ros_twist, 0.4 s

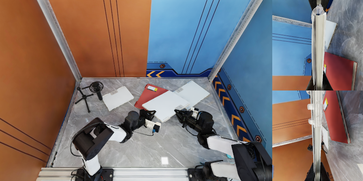R 327 -170 144, 76 62 -21, -27 0 -96, 9. L 319 -31 146, 58 -80 -16, -27 -1 -96, 9. Camera -111 77 890, 63 0 -77, 0 -100 0

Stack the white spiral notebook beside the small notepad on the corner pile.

right_twist: {linear: {x: 0.083, y: -0.101, z: 0.003}, angular: {x: -0.05, y: 0.07, z: -0.02}}
right_gripper: {position: 0.004}
left_twist: {linear: {x: 0.090, y: -0.101, z: -0.002}, angular: {x: -0.05, y: 0.06, z: -0.02}}
left_gripper: {position: 0.005}
